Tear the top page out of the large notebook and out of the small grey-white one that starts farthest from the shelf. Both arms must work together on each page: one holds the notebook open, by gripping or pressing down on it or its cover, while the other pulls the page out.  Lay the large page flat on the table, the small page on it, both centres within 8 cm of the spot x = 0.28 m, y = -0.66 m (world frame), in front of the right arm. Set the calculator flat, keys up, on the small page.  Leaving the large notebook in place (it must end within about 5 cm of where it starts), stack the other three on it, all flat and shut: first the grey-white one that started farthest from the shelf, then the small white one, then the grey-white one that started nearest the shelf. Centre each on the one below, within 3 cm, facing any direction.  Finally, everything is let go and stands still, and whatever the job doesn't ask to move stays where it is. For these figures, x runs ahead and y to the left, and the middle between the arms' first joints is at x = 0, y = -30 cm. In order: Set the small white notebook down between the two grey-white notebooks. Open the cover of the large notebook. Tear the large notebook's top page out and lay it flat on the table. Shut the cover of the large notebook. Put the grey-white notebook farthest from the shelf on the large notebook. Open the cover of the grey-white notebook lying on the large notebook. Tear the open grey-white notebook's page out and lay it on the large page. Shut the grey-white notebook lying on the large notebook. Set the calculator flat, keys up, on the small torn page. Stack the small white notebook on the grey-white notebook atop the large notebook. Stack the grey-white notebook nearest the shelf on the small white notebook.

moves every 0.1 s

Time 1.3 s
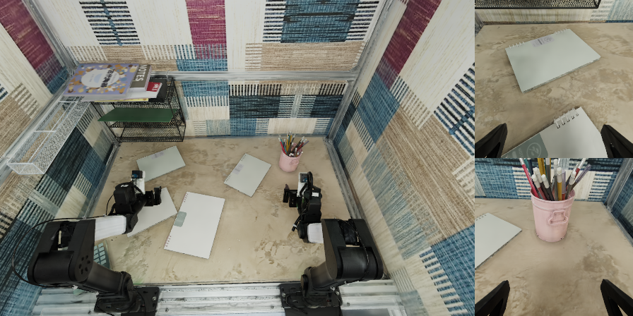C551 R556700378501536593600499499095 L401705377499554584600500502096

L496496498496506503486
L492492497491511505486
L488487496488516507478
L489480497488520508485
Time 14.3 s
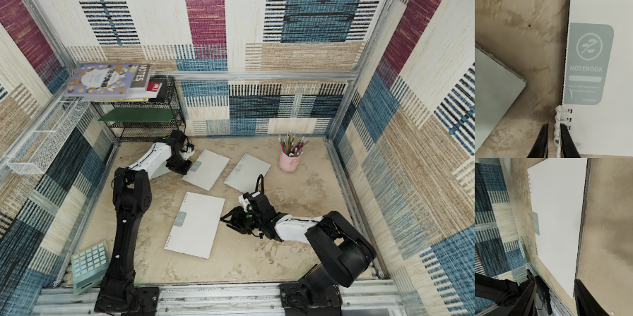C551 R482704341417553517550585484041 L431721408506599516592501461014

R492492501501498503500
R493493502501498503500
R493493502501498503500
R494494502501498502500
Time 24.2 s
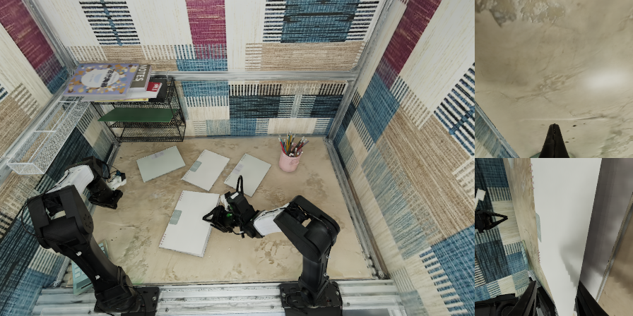C551 R464709344415550516548587486040 L370711357499600497598501481000

R501502500
R502503499
R502503499
R502503499
R502503499
R502503499
R502503499
R502503499
R502503499
R501503499
R501503499
R501502499
R501502499
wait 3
R494488501499500500510
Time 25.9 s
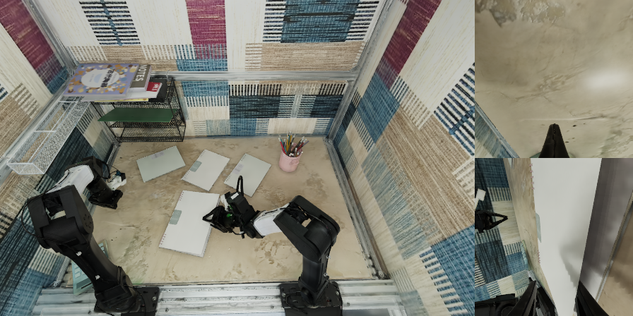C551 R464709344415550516548587486042 L370711357499600497598501481000

R487475502499500500510
R480462505500500500505
R481463507
R480465507500500500508
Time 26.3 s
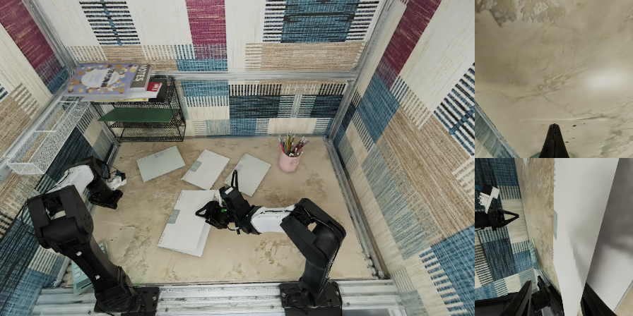C551 R458699345414548516547588488051 L370711357499600497598501481000

R480471506498501498508
R477471507497501497500
R482476506498501497500
R479478506498501497509
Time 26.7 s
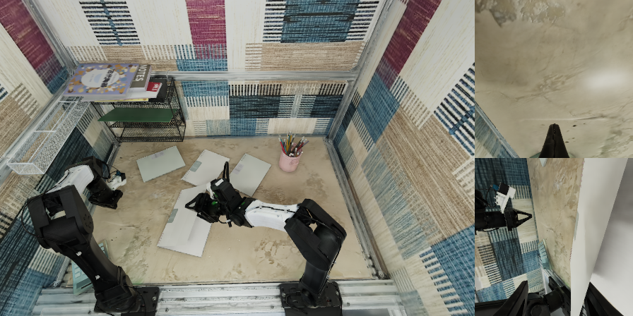C551 R451688346413548516546588488059 L370711357499600497598501481000

R476482507498501496509
R469479508498501497500
R475488507498501497500
R474496508497502496508
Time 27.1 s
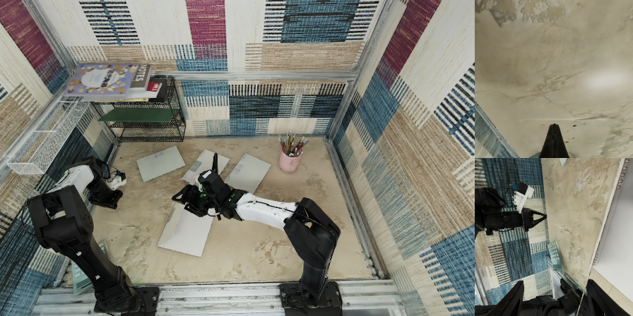C551 R442678347413546516545589490067 L370711357499600497598501481000

R472502509496502495508
R463499512496502495500
R472501509497501495500
R471503509498502495509
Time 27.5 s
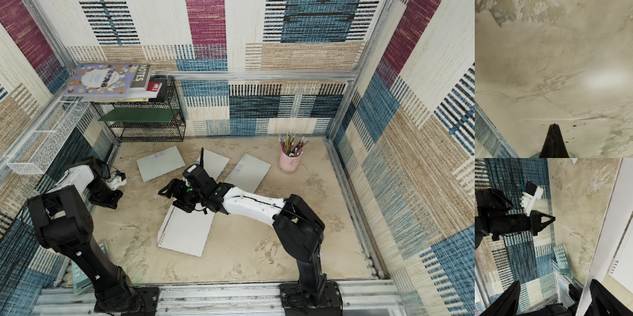C551 R431674350413546515545589489075 L370711357499600497598501481000

R468507510497502495509
R460508512497502495505
R469512509497501495500
R471518508497502495506
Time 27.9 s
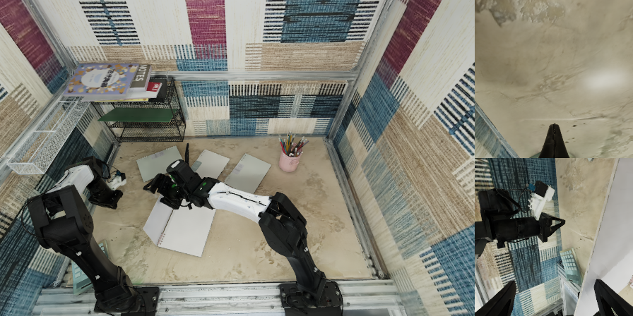C551 R420671352413546515545589489082 L370711357499600497598501481000

R469523510497502495505
R460524513498502495500
R470525509498501495500
R475532507498501495500
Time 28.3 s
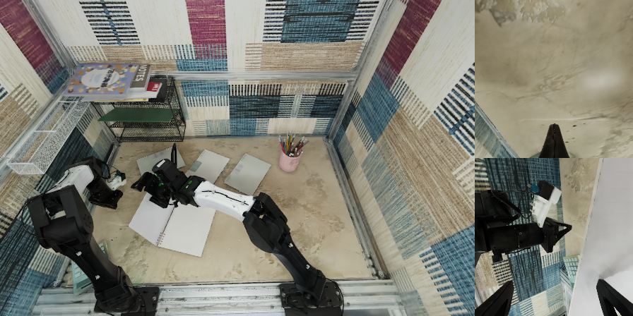C551 R408674354413547515546588489087 L370711357499600497598501481000

R476538508498502495500
R469541511498502496500
R477537508498502496500
R489530504498501495500
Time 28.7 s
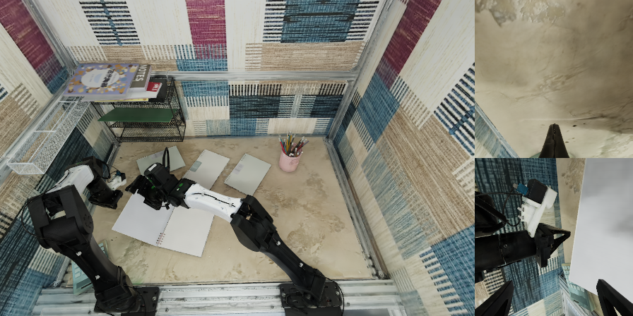C551 R400682356414548515547588488087 L370711357499600497598501481000

R499519503498501496500
R499509505
R499508505
R512514499500503491488
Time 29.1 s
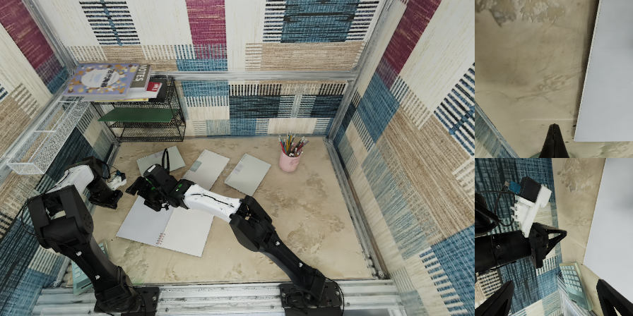C551 R400683356414549515548587487087 L370711357499600497598501481000

R526520492500504483488
R529522490500503482494
R536516483501502481486 L509498499499500494500
R539504481503501483487 L519496497498500489500
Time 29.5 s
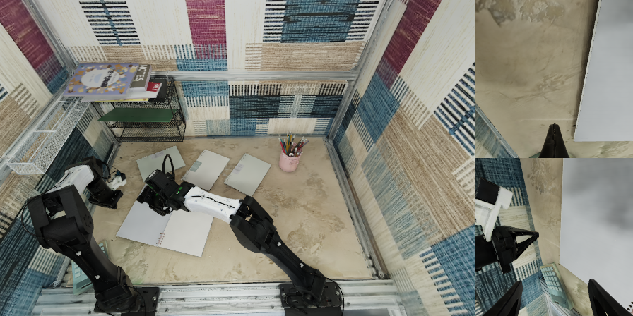C551 R407693353425564517562577483066 L370711357500600496598499481000

R542499480503502483493 L526494496497500484500
R543498480504502484486 L533493495497500482500
R545503480504502483486 L538494494497500480500
R548509480503502482493 L541494492496500479500
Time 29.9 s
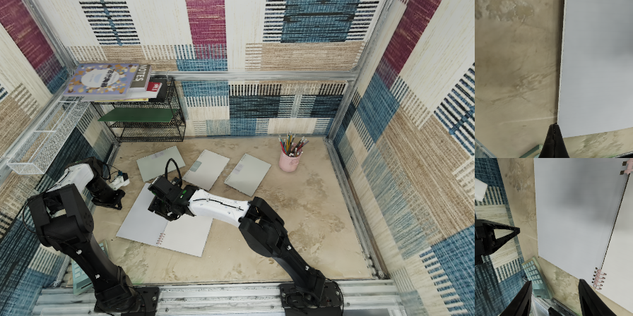C551 R419694346436575519573567483049 L377710355514599493597485482000

R538507485502501485500 L534495494497500483500
R538507486502501485486 L537496494497500483500
R541508484502501485486 L540496494497500482500
R548510480502502483493 L545497492496500480500
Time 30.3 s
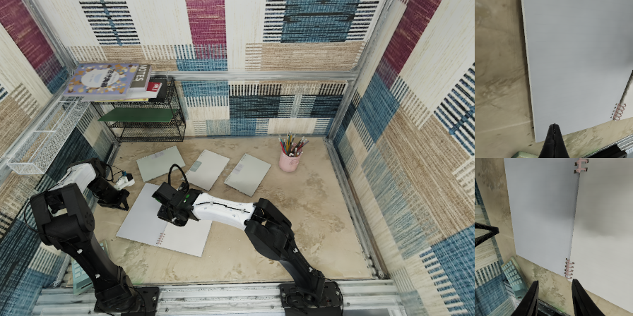C551 R427698343446582521580557482036 L383710354525596492595474482000

R539506483502501486500 L538499491496499482500
R539505484503501486487 L540501489495499481500
R542507484502502485487 L542502488494499480500
R550512481502502482493 L547503488494499479500
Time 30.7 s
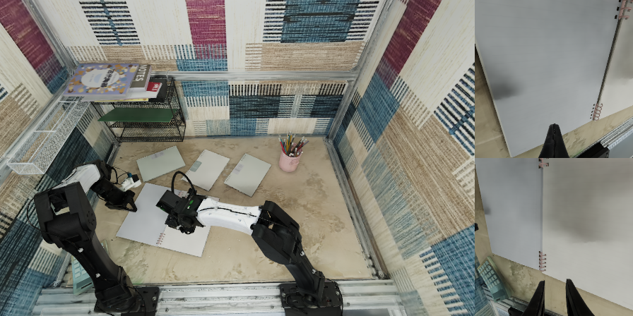C551 R439701337459588522587545482023 L394711353541591490589458482000

R540508485502502485500 L540501489495499482500
R541509485502503484500 L540502489495499482500
R542509485502503483500 L539502491495499481500
R546511483501504482500 L540504491495499480500
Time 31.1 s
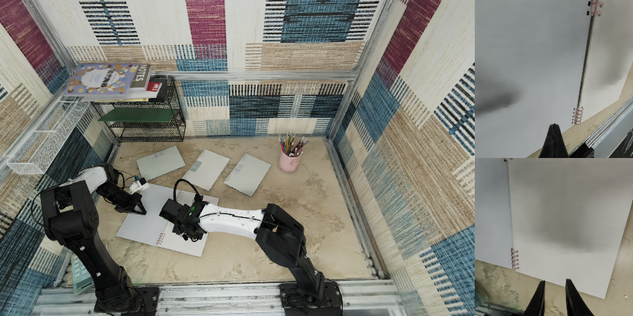C551 R447705332471593524593533482023 L403713351553584486582445484000

R541508486501503484500 L535503492495499482500
R537507489501503486500 L530502493497498484500
R533506491501503487500 L526502496498498485500
R531505492501503488500 L524502496498499486500
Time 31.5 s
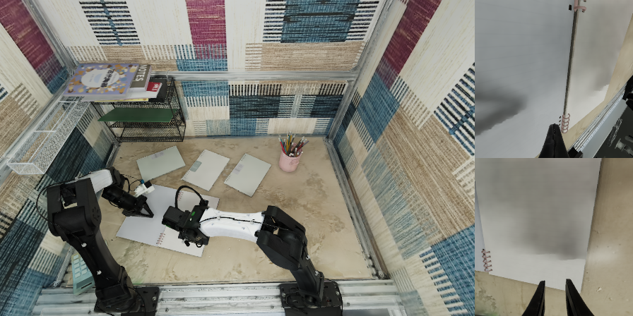C551 R454709329482595524595523481023 L409715349563576484575435488000

R528503492501503488500 L522502496498500487500
R526503493501502489500 L520501496499500489500
R525503493501502490500 L519500495499500490500
R525504494501502490500 L518500496499500490500
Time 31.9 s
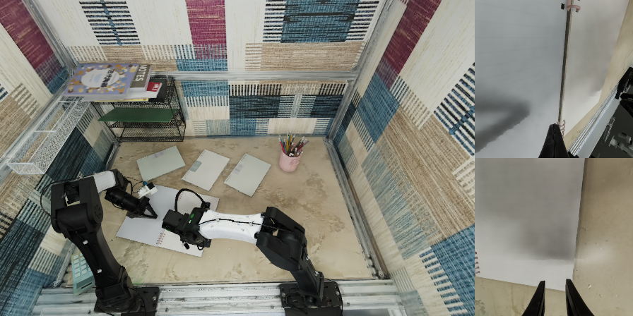C551 R457710327487596525596518480023 L412717349567572483571431488000

R525504494501502490500 L517500496499500490500
R525504494501502490500 L517500495499500490500
R522503495501501491500 L514498495499500492500
R520502496500501492500 L513497496499500493500
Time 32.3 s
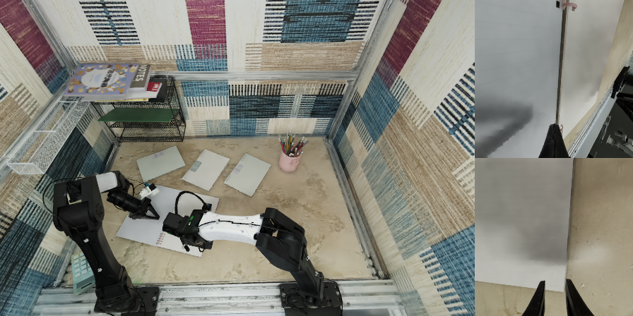C551 R459710326491596526597515479023 L414718349570569483568428489000

R518502497500501493500 L511496497499500494500
R517502497500501494500 L510497496499500495500
R516501498501501494500 L510497496499500495500
R516501498501501494500 L510496496499500495500
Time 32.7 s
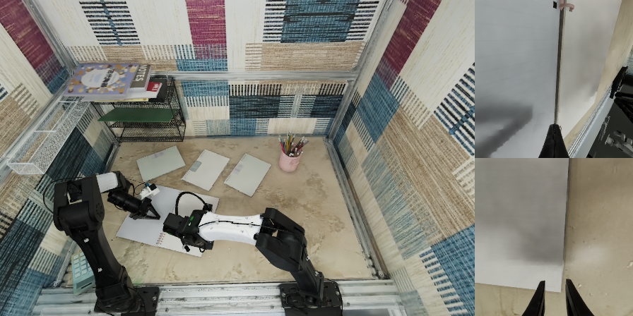C551 R461711326493596526597513479023 L415718349572568483567426489000

R514500498500501495500 L508497497499500496500
R510499498 L505497497499500497500
R505497499 L503498498
R502497500 L501499497
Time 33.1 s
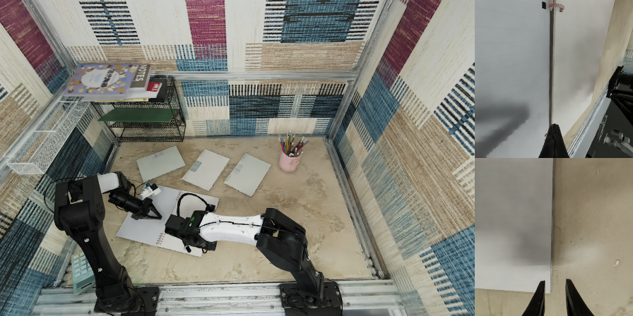C551 R464712325497597526597509478023 L417717348573566484565425489000

R499498501 L501499497
L500500497
hold
hold
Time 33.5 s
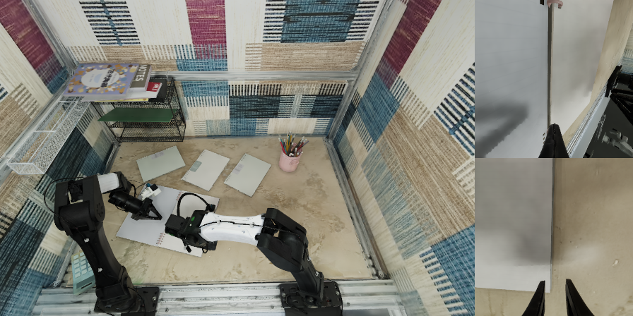C551 R464711326497597526597509478023 L417717348574565483564424489000

hold
hold
R496509501501501500500 L501510504500503500500
R492518502502502500500 L502520507501505500500
R489526503503503500500 L502522507501505501500
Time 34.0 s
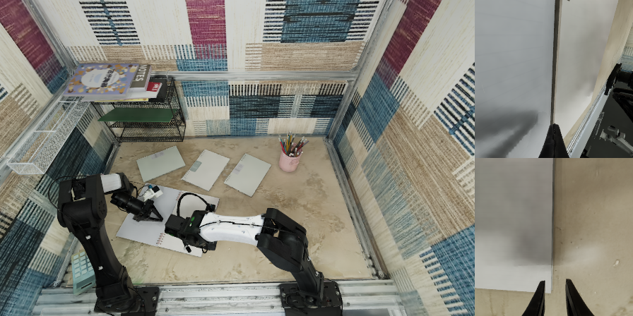C551 R463711326497596527597510477023 L418721347575563479563423491000

R487535503503504499500 L500518508503503501500
R492535501502503498500 L493516507505504505500
R497529500500502498500 L489518504504505508500
R500523499499501498500 L486522500502506511500
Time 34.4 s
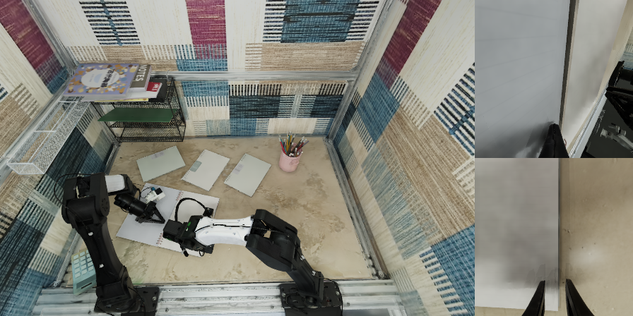C551 R461718326498596529596510475023 L419724347575563477562422490000

R502522498499501497500 L482528498501507513500
R504525497498501496500 L483527498501507513500
R506528496497500495500 L483526498502507513500
R492525499497500496500 L483526498502507513500
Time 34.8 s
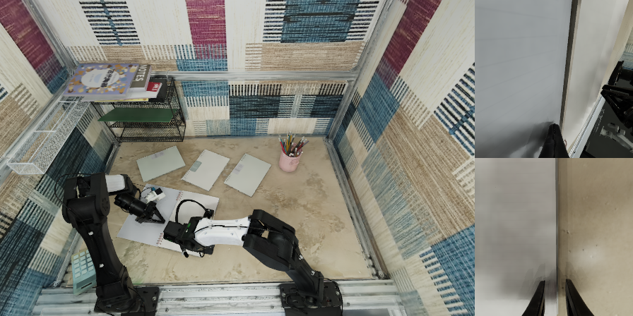C551 R461721326499596528596509474023 L419724347575562477562422490000

R478521503498500497500 L483526498502507513500
R464517506499500499500 L483526498502507513500
R458517507499500502500 L483526498502507513500
R461518506499500501500 L483526498502507513500
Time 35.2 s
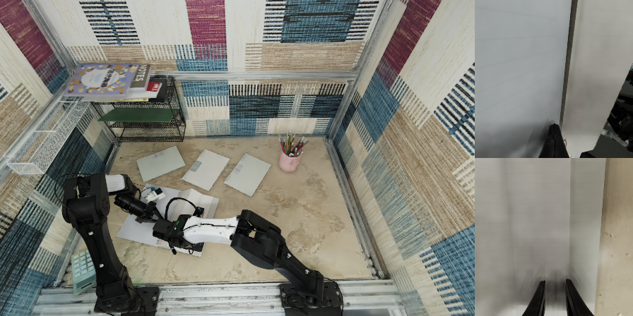C551 R450722329497596529596511474022 L419724347575562477562422490000

R463519505498500501500 L483526498502507513500
R465520504498500501500 L483526498502507513500
R471521502498499500500 L483526498502507513500
R476522500498499500500 L483526498502507513500
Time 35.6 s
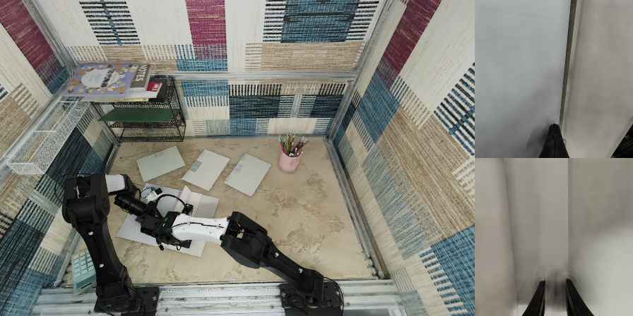C551 R439721333494595530595515474022 L419724347575562476562422490000

R484522497497499499500 L483526498502507513500
R487523497497499499500 L483526498502506513500
R487523497497499499500 L483526498502506513500
R486523497 L483526498502507513500
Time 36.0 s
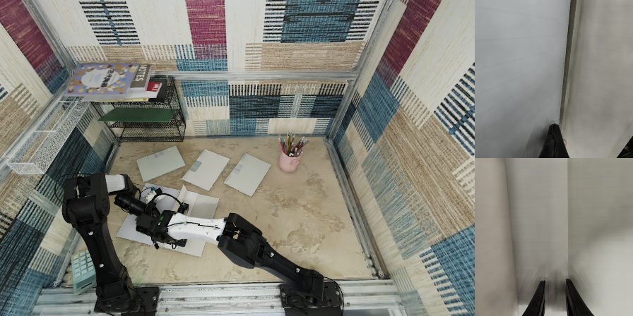C551 R434721334492595531595516474022 L419724347575562476562422490000

R486524497 L483526498502507513500
R488524496497499499500 L483526498502506513500
R489524495497499499500 L483526498502506513500
R490524495497499499500 L483526498502506513500
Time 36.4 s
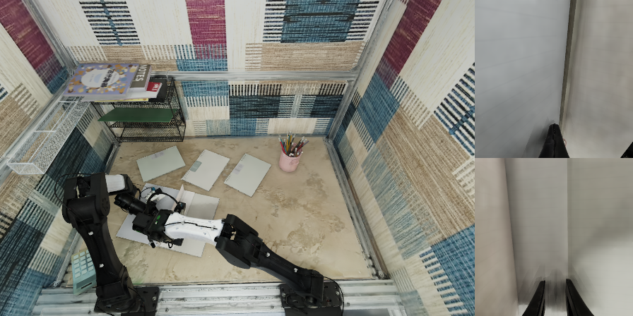C551 R431721335492595531595517474022 L419724347575562476562422490000

R490525495497499499500 L483526498502506513500
R490524495 L483526498502506513500
R490524495 L483526498502506513500
R490524495 L483526498502506513500
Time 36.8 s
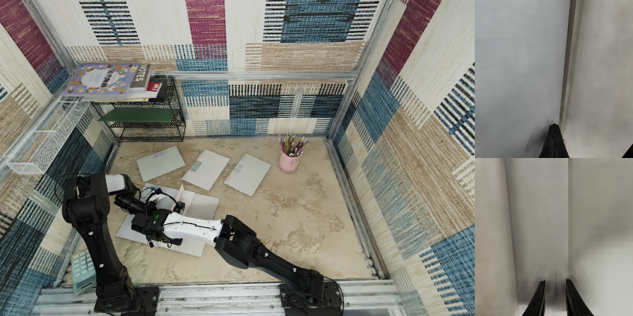C551 R431721335493595531595515474022 L419724347575562476562422490000

R490524495 L483526498502507513500
R490524495 L483526498502506513500
R490524495 L483526498502506513500
R491524495 L483526498502506513500
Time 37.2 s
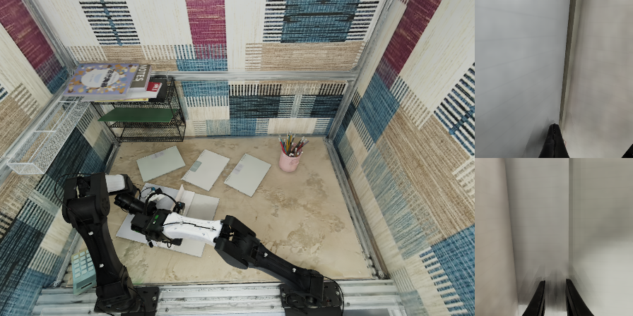C551 R431722335494595531595515474022 L419724347575562476562422490000

R491523495 L483526498502506513500
R491524495 L483526498502507513500
R489508497500499505500 L483526498502506513500
R487494500502499509500 L483526498502507513500
R487475500503500514500 L483526498502506513500
R486455501504500518500 L483526498502506513500
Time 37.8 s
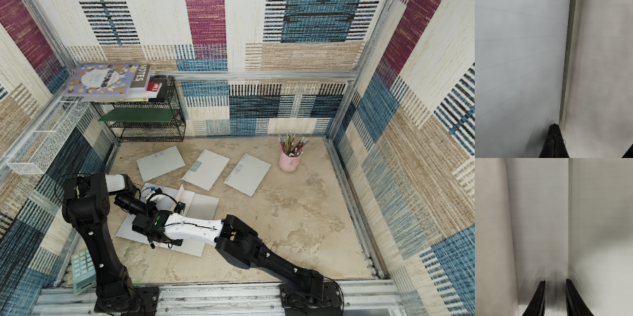C551 R431721335492594532595517474022 L419724347575562476562422490000

R484445502504500519510 L483526498502506513500
R481439503504499519510 L483526498502506513500
R482454502503499514525 L483526498502506513500
R486475501501499508520 L483526498502506513500
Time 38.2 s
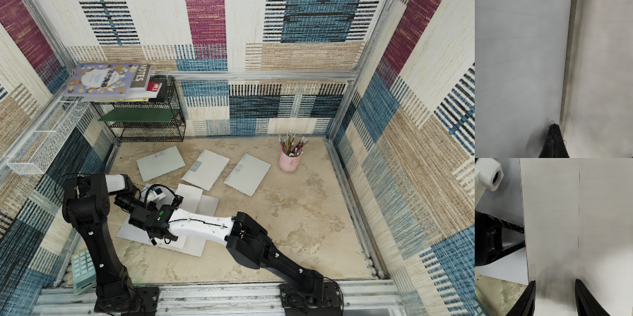C551 R427706336476590537591534475046 L419724347575562476562422490000

R487488500499499503529 L483526498502506513500
R487492500499499502520 L483526498502506513500
R489500500498499500529 L483526498502506513500
R494509498497499497520 L483526498502506513500
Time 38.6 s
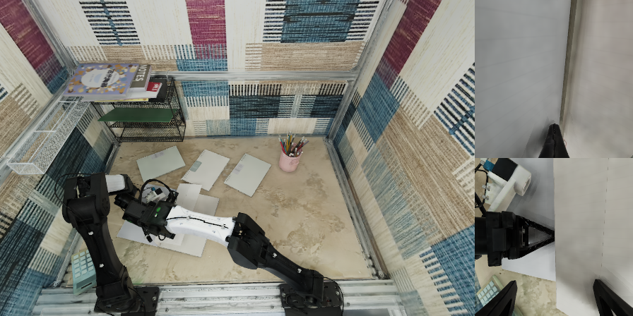C551 R422700337471588538589540476085 L419724347575562476562422490000

R497524497497499496510 L483526498502506513500
R499531497497499496500 L483526498502506513500
R501534496498499497500 L483526498502506513500
R499534497 L483526498502506513500
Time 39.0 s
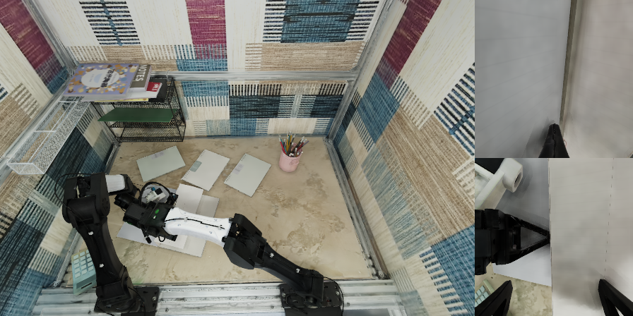C551 R422706337474589537590536475090 L419724347575562476562422490000

R497531498 L483526498502506513500
R494523499 L483526498502506513500
R494520499 L483526498502506513500
R496521498 L483526498502506513500
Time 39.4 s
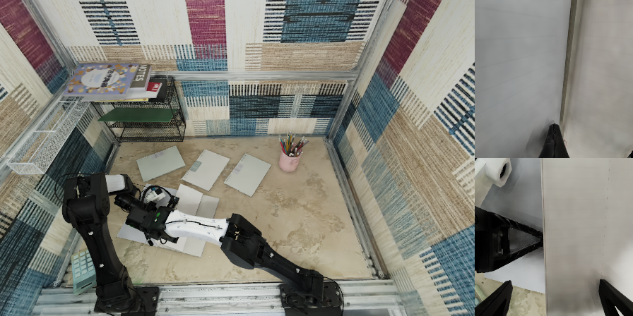C551 R422710337474589537590537476090 L419724347575562476562422490000

R497522498 L483526498502506513500
R497523498 L483526498502506513500
R497521498498499499460 L483526498502506513500
R496518498498499498460 L483526498502506513500
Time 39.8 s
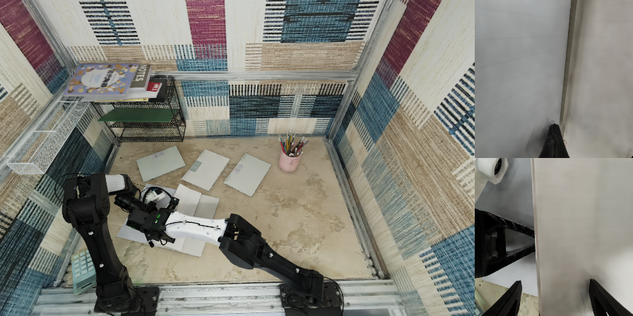C551 R421712337473589537589537476070 L419724347575562476562422490000

R497515498498499499460 L483526498502506513500
R497511498498499499460 L483526498502506513500
R498507498498499500460 L483526498502506513500
R498507498498499500480 L483526498502506513500
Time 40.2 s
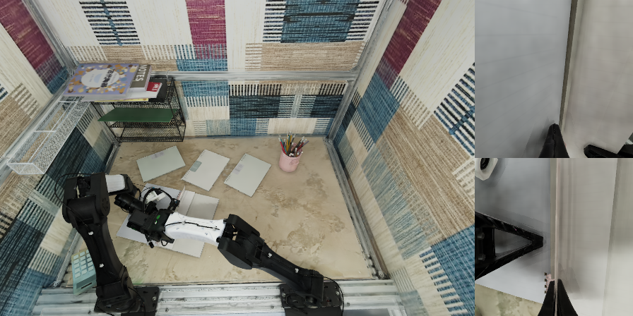C551 R422715337475590537590535475003 L419724347574562476562422490000

R495506499 L483526498502506513500
R494504500 L484524499502506512500
R494504500 L484524499502506512500
R494504499 L484524499502506512500
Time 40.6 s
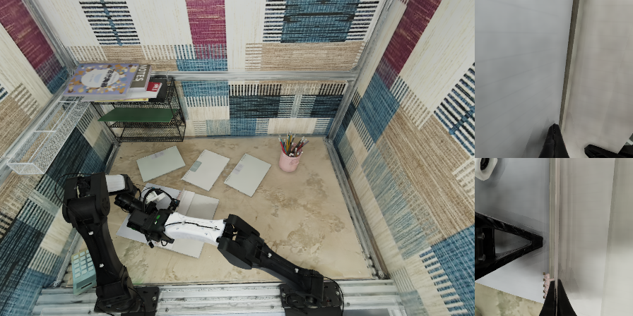C551 R422715337476590536590535475002 L419724347574563476562422490000

R495504500 L484524499502506512500
R495504500 L484524499502506513500
R495504500 L484524499502506512500
R495504500 L484524499502506512500
R495504500 L484524499502506512500
R495504500 L484524499502506512500
R495504500 L484524499502506512500
R495504500 L483524499502506512500
R497490500 L483524499503506512500
R498476500 L483524500502505512500
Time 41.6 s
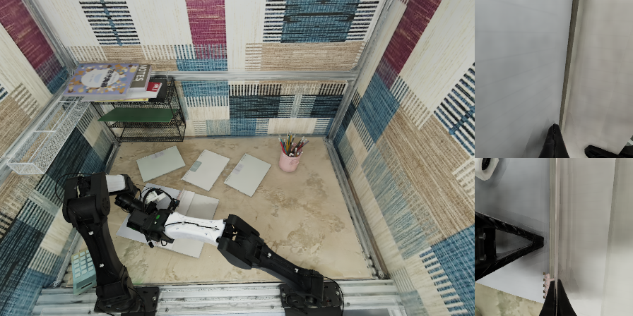C551 R422715337476590536590535475002 L419724347574563476562422490000

R499463499 L484524499502505512500
R501451499 L484524499502505512500
R503453499 L485523501503505512500
R506457502504501501498 L484523502503505512500
